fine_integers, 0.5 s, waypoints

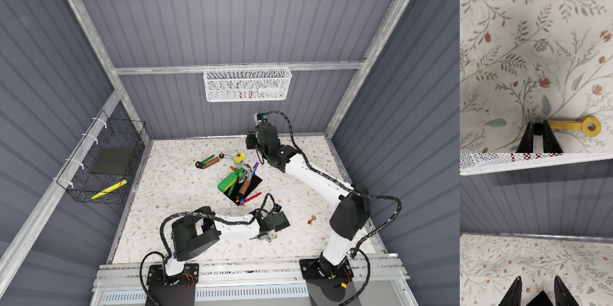R 479 -36 303, 90 21 -38, 17 -97 -14, 33. L 167 -83 23, 35 -23 -91, -65 -76 -6, 11. Camera -118 74 898, 64 -1 -77, -3 -100 -1
47907,-3557,30269,-24390,-944,-16111,3347,16710,-8277,2258,27858,-10528,6445,1100

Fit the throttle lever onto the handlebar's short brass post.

47898,-3535,30257,-24391,-967,-16126,3358,12683,-6768,13177,27494,-11094,4520,0
